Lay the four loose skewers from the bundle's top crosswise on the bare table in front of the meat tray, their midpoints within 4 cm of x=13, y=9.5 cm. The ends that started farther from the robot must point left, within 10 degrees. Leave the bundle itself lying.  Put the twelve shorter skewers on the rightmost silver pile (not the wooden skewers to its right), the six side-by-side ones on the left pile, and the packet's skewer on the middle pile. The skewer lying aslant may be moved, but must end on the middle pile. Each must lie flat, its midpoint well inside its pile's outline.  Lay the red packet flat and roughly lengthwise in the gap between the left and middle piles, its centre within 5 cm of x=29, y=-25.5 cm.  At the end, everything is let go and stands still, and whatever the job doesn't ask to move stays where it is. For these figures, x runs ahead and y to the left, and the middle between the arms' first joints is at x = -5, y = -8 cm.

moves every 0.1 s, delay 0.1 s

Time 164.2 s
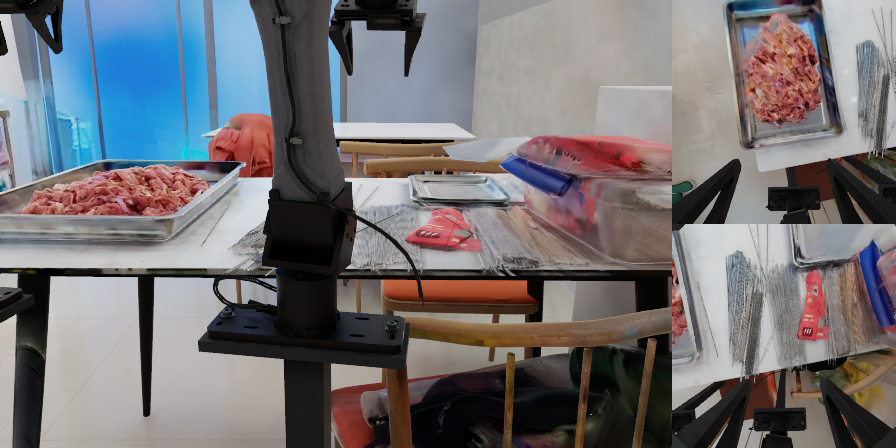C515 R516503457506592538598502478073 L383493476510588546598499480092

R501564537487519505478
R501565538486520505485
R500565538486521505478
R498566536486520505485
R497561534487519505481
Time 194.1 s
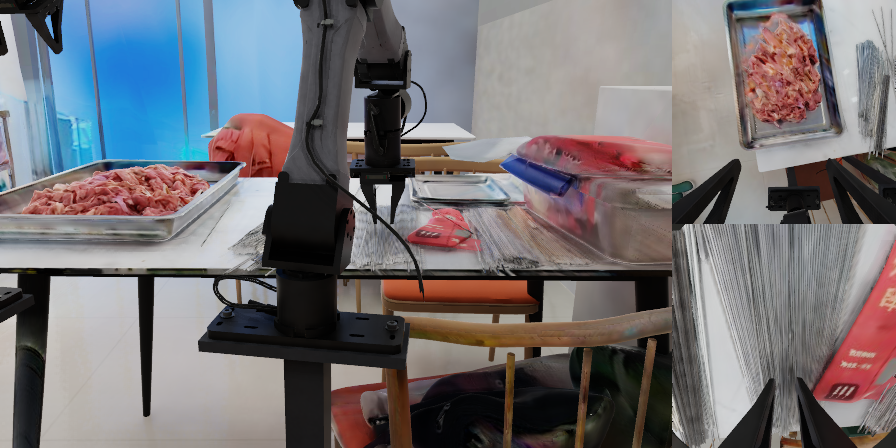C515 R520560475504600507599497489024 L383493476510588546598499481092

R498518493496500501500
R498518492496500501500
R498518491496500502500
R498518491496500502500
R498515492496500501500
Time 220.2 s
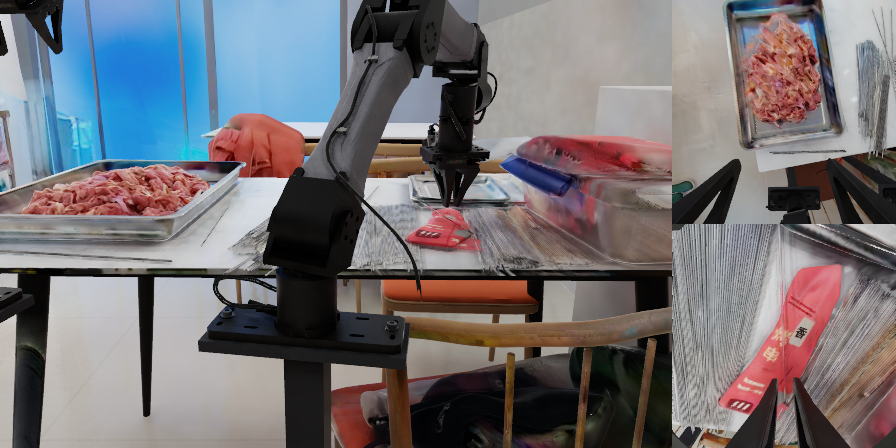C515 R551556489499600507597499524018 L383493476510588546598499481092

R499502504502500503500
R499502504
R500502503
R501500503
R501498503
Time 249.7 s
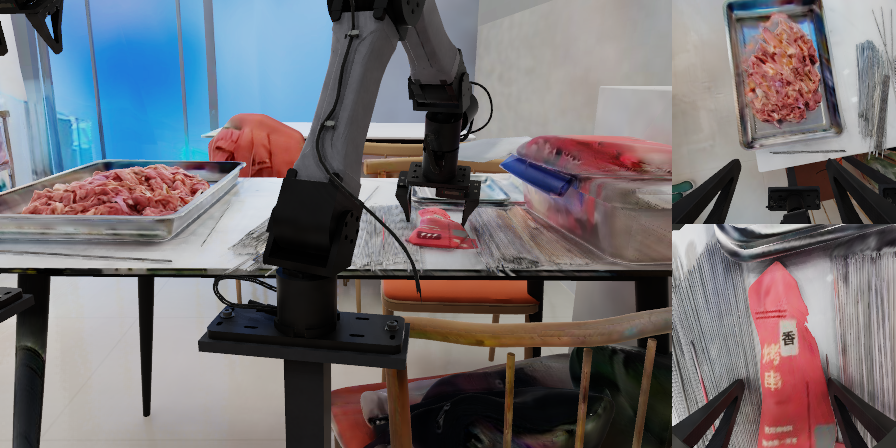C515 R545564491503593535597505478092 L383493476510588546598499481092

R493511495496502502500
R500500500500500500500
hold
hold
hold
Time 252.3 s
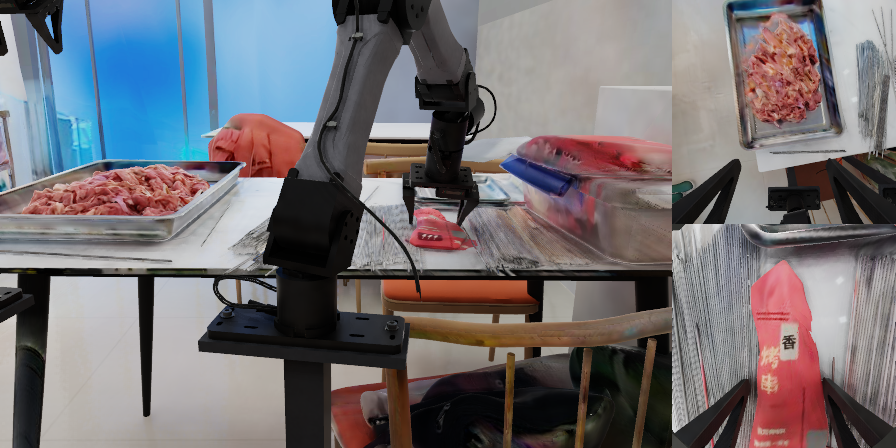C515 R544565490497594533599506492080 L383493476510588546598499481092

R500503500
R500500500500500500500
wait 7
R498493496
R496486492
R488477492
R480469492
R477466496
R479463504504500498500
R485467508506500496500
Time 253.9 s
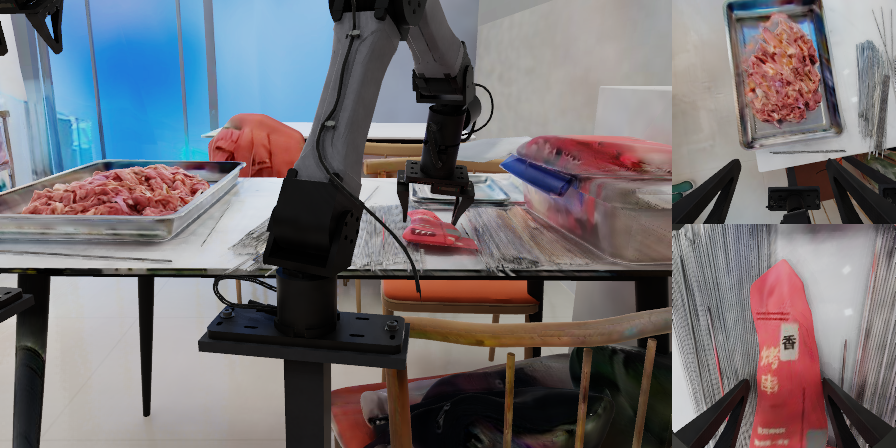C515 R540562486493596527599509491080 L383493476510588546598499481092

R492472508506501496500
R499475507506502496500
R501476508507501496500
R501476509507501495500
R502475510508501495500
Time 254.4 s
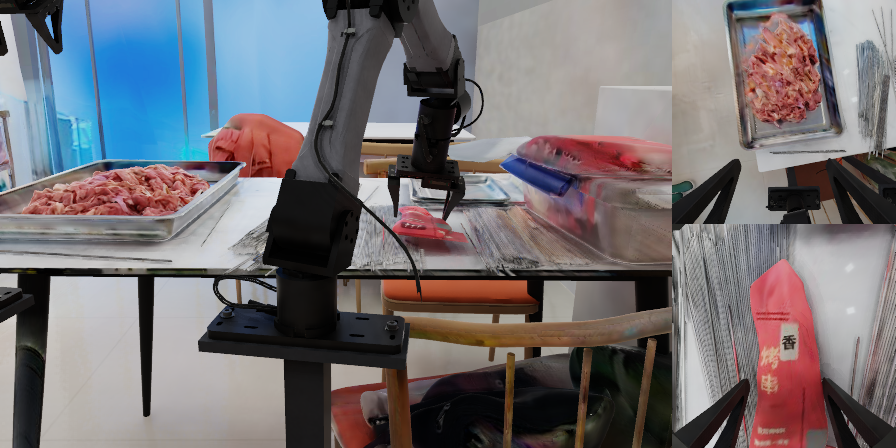C515 R537561486493596526599510491080 L383493476510588546598499481092

R501477509507501496500
R500484507506500497500
R501493505504500498500
R501501504
R501503503
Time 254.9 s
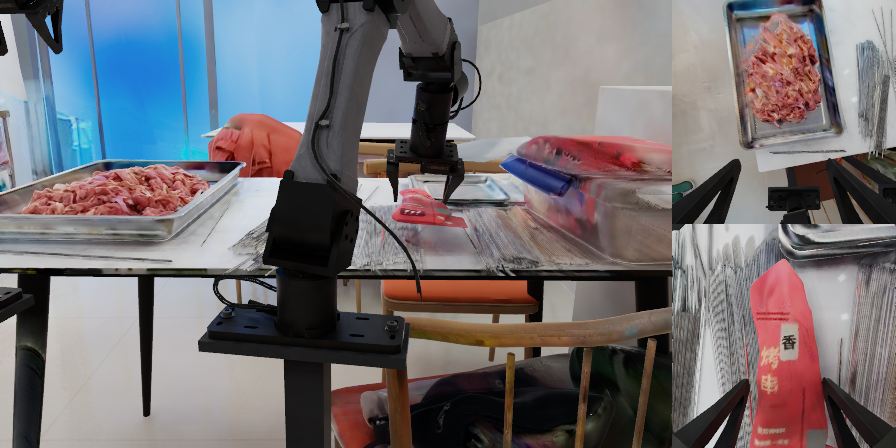C515 R537554488496595532599507491080 L383493476510588546598499481092

R501502502
R501502502
R500502501
hold
hold
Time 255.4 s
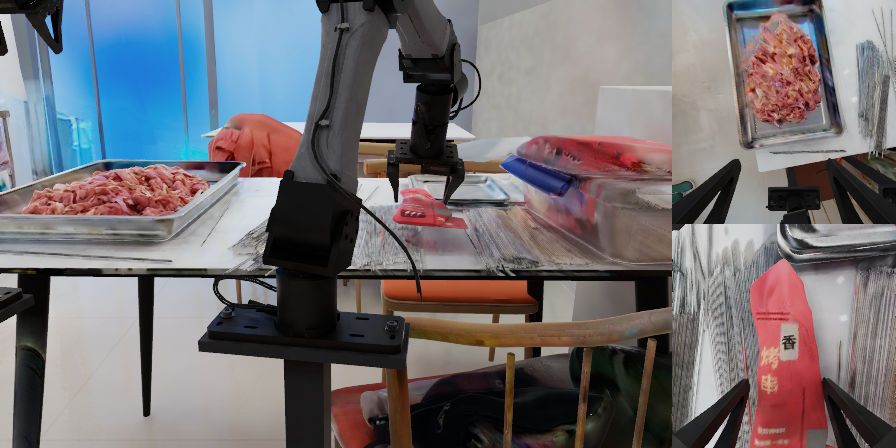C515 R537554488497594533599506491080 L383493476510588546598499481092

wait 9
R492502496
R483502493499501500500
R468501488499503500500
R459492488501504499500
R450484487504506497500
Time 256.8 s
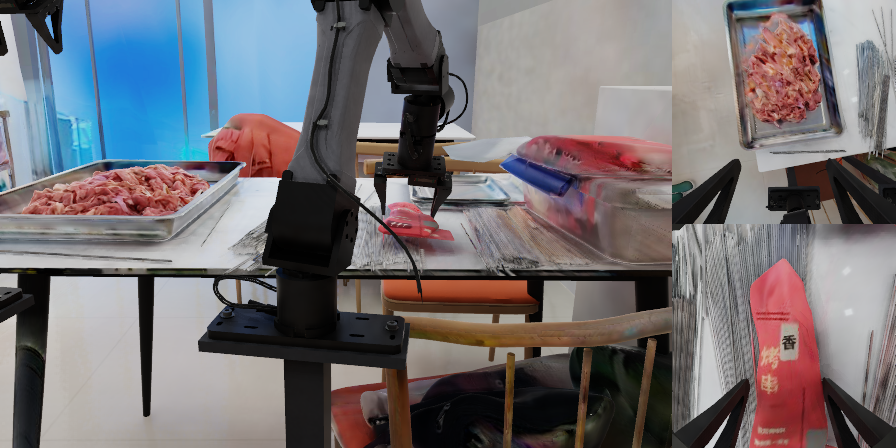C515 R529559484495596527599508491080 L383493476510588546598499481092

R446482486505508497500
R446486485505510497500
R450490486504511498500
R463495490504511498500
R473499493504511498500
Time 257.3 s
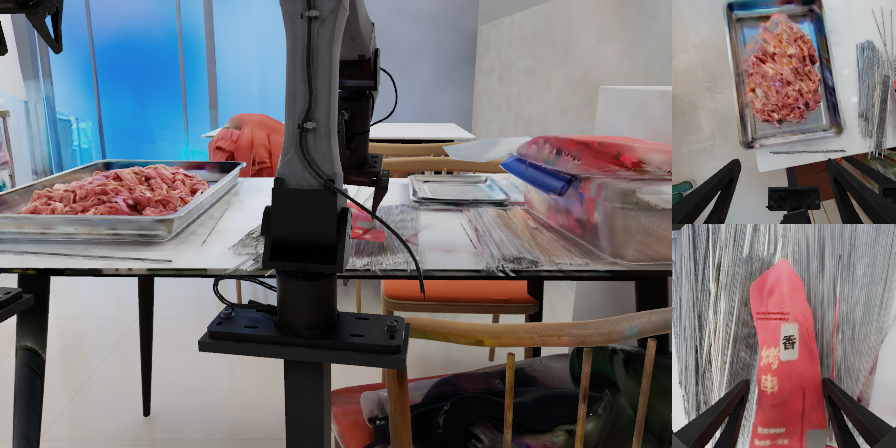C515 R504557476497596528599506489080 L383493476510588546598499481092

R488506497504510498500
R497511501504508498500
R504511505504506498500
R505510507504504498500
R504507508504503498500
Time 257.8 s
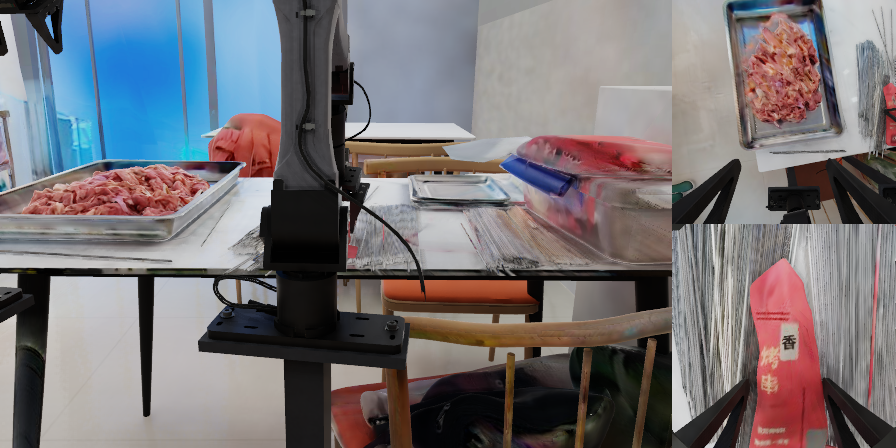C515 R497562473500596529598506482080 L383493476510588546598499481092

R504506505502502499500
R503504504501501499514
R503503503500501499513
R503504502500501499508
R503504501
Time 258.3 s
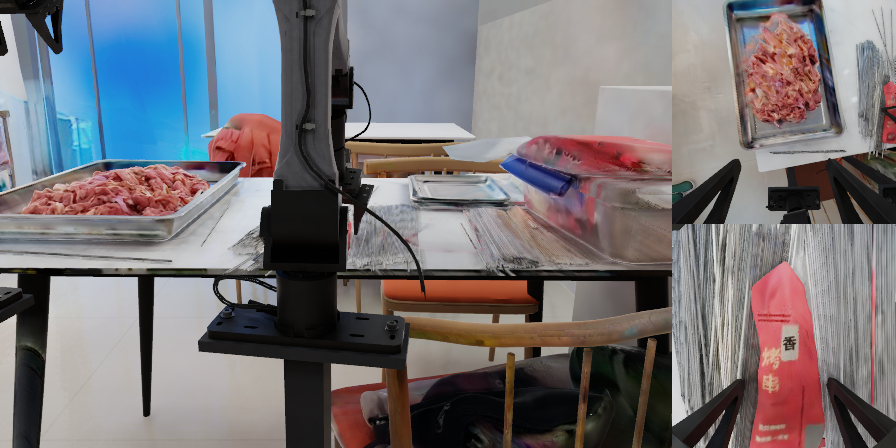C515 R498563474501595532598506481091 L383493476510588546598499481092

R503504500
R503503499
R502502499
R502501499
hold
R501501499
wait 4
R501492499
R501483499
R509472499498500500493
R518461500497499500493
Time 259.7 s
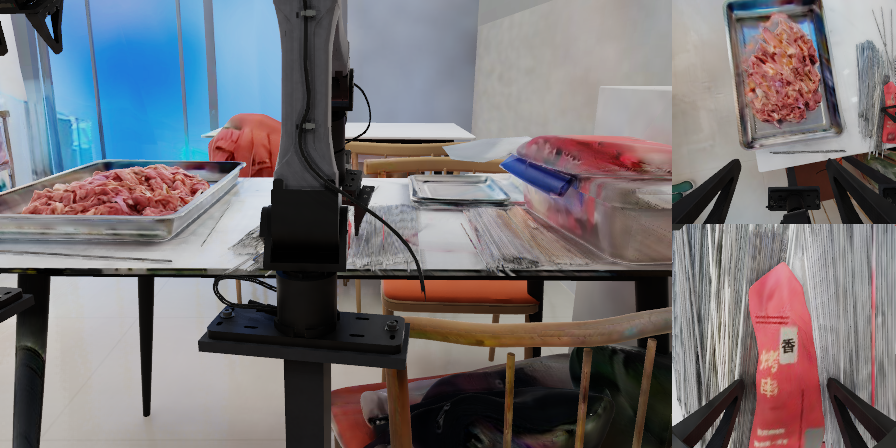C515 R498563474502595530598504480089 L383493476510588546598499481092

R540464502494497500476
R558473499491494500480
R567487494486491501468
R567498489482488503478
R563499489481486505468
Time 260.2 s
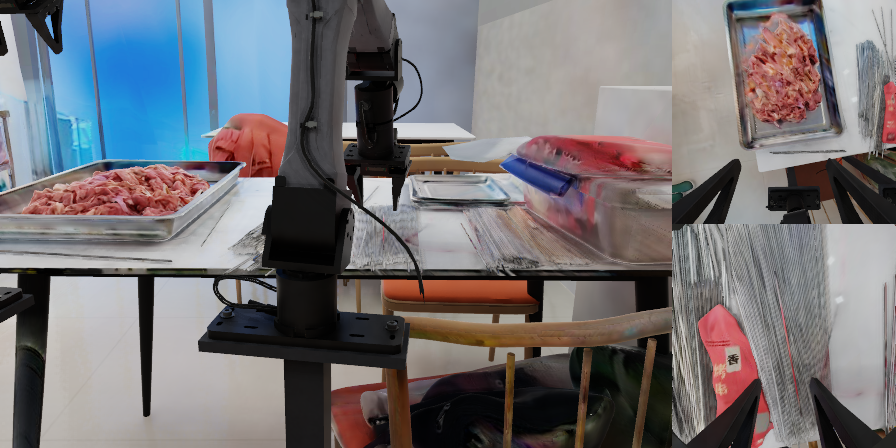C515 R522555477507597523597499475050 L383493476510588546598499481092

R562495490482485506478
R556493490483485506474
R550495488483486506484
R536502485486487506492
R526508484489489506500
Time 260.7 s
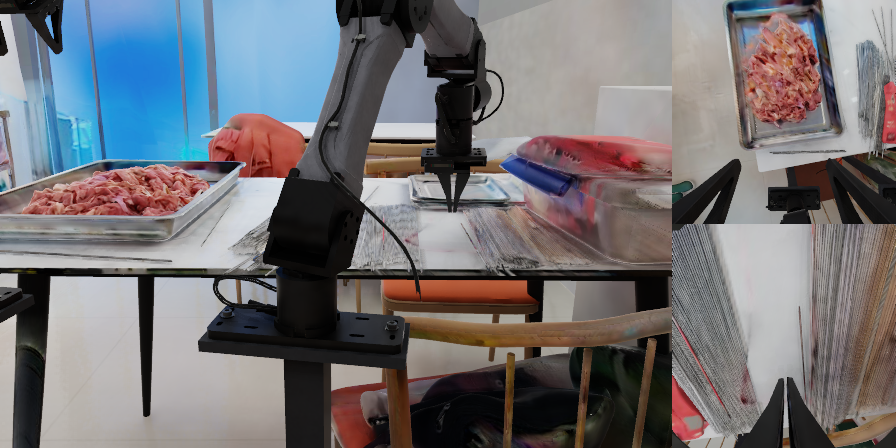C515 R551556478504600506598497483004 L383493476510588546598499481092

R514510484492491506500
R510509490495493505500
R504502494497494504500
R499497496498495503500
R497493497499496503500
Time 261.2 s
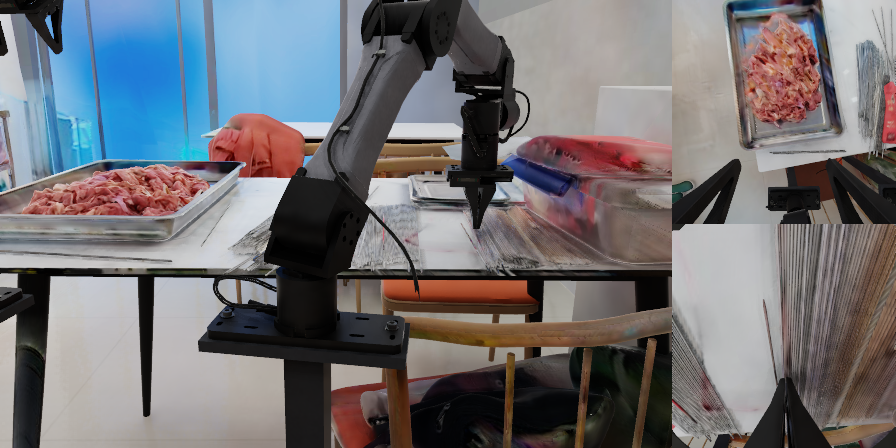C515 R559562475501600499599499488002 L383493476510588546598499481092

R497492497499497503500
R496492497499497503500
R496492497499497503500
R496494497499498503500
R497496497499498503500
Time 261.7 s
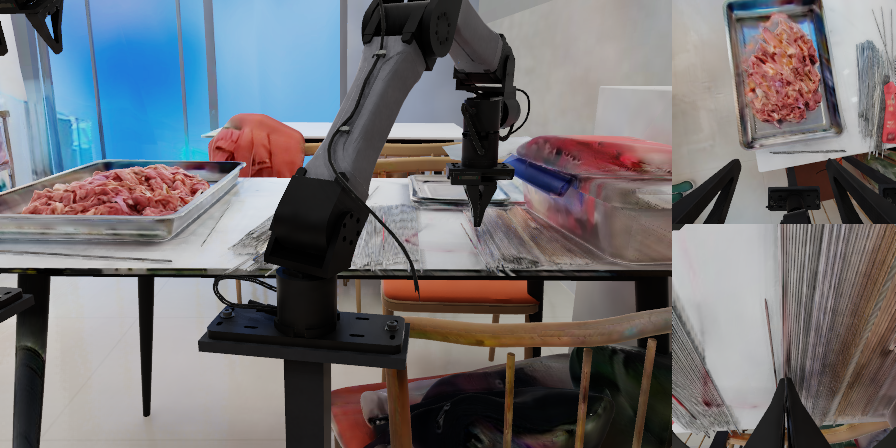C515 R559561475501600498600499490002 L383493476510588546598499481092

R498498498
hold
R498502500
R498503501
R498502501
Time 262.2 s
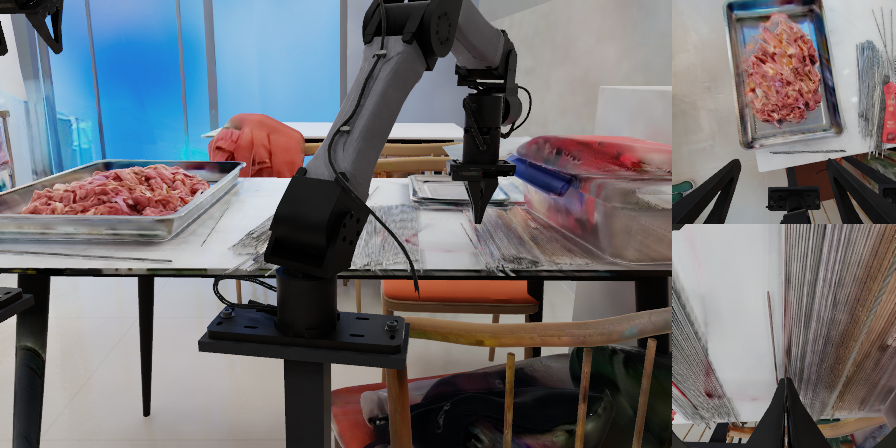C515 R559560474500600497600500492002 L383493476510588546598499481092

R499502501
hold
hold
hold
hold
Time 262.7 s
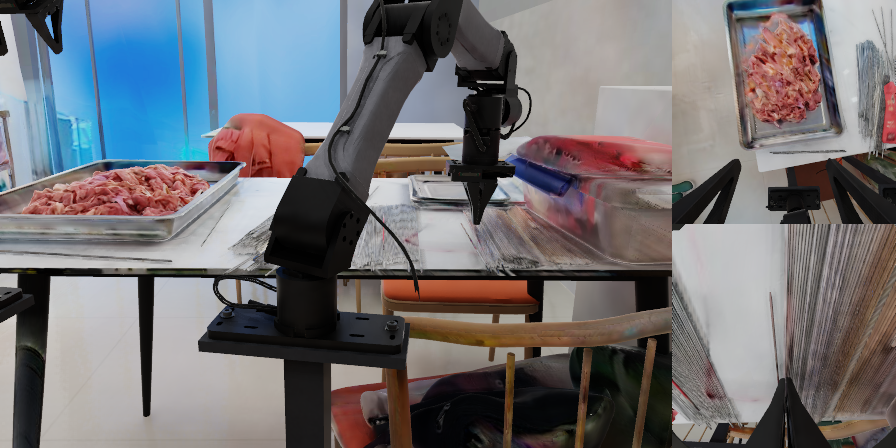C515 R558560474499600497600501492002 L383493476510588546598499481092

R500501500500501496500
R501502500499501493500
R502503500499501487500
R505500501500501481500
R506494504501501477500
R510488506502501474500
R511489506502502474500
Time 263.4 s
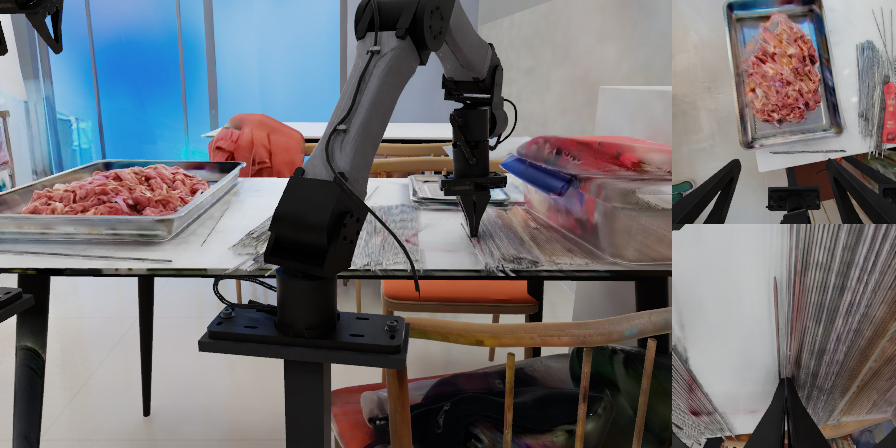C515 R557565472509599493599491494002 L383493476510588546598499481092

R511490506502502473500
R512490506503503475500
R512490505503503478500
R512493504504503483500
R512495504504504487500
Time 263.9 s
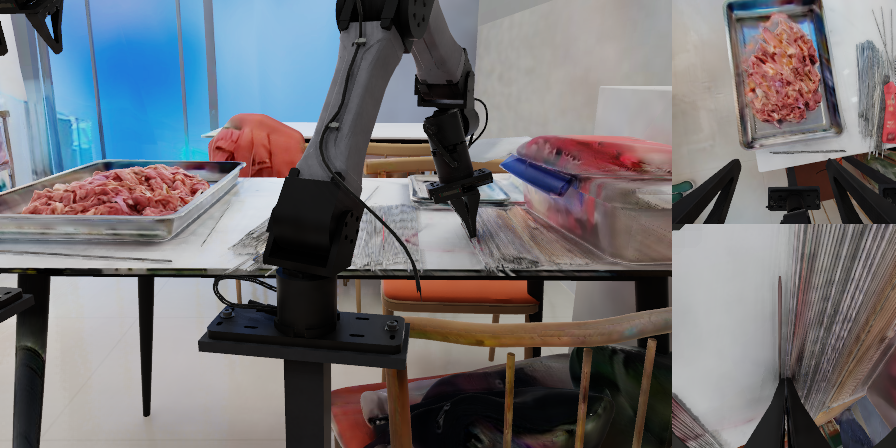C515 R557565472531595491595469497002 L383493476510588546598499481092

R511498505505504490500
R509500506505503492500
R509500506505503492500
R510500506505503492500
R509500506505503493500
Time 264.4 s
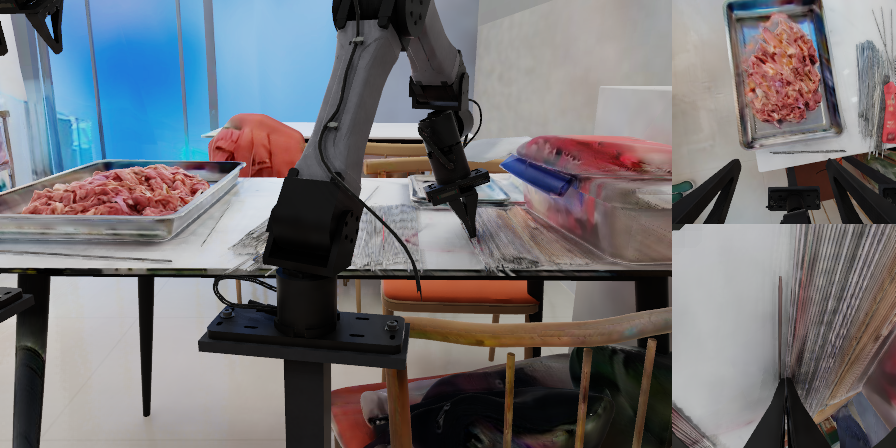C515 R557565472533594491594466498002 L383493476510588546598499481092

R509500506505503493500
R509500506505503493500
R509500506505503493500
R509500506505503493500
R509500506505503493500
R505498502502501496500
R501496499499500500500
R505494499
R510493500
R513494500
R513496500
R509498500
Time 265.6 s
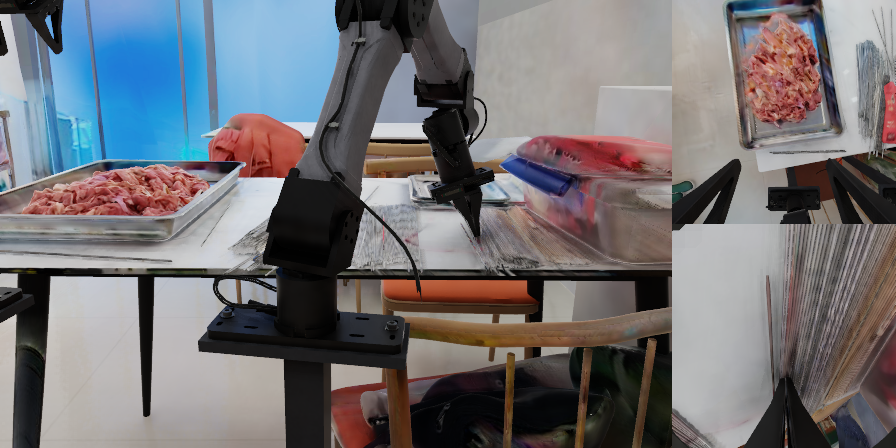C515 R559565472532594490595468497002 L383493476510588546598499481092

R507500500
R507501501
R507502500
R505502501
R503503501
R501503501
R499503501
R498504501
R497504501
R496505500
R495505500
R493505500
R491506500
R490505500
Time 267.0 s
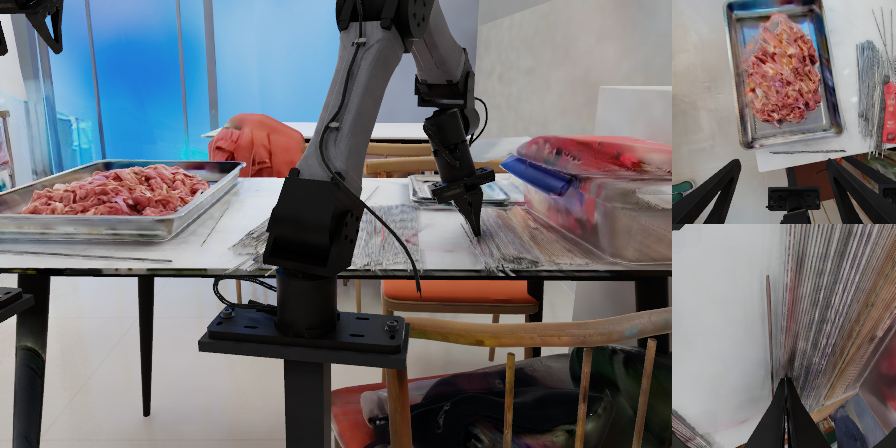C515 R558565472532594490595467498002 L383493476510588546598499481092

R490505500
R490504499
R489504500
R489504499
R489504499
